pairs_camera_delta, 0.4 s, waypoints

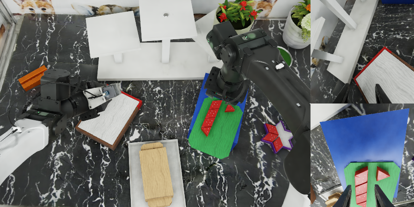R 179 -14 791, 0 40 92, 91 38 -17, 37. L -144 -29 827, 54 -28 79, 33 94 10, 39. Camera 836, -1 -44 -90

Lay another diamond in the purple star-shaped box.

R: position x=-3 y=+1 z=+8 rotation rx=-0.2 ry=+0.1 rz=+0.6 grip=+1 | L: position x=+0 y=+0 z=+0 rotation rx=+0.0 ry=+0.0 rz=+0.0 grip=+1
